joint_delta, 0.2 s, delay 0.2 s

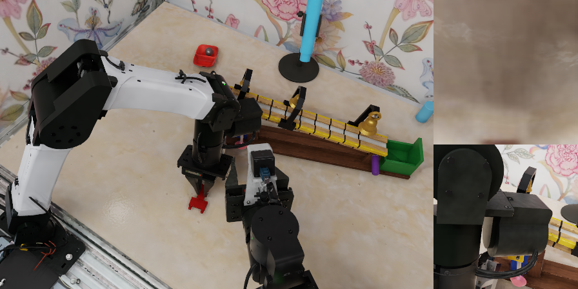R joints 51 75 26 41 12 1, 277 -20 192, 77 62 -13, 63 -78 1, 52. L joints -34 123 89 -69 15 -47, 261 75 17, -33 -8 -94, 25 -97 0, 15. Camera -7 -140 714, 46 30 -83, 54 -84 -1

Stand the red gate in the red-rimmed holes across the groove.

R500500500500500500501 L506420487454485541485
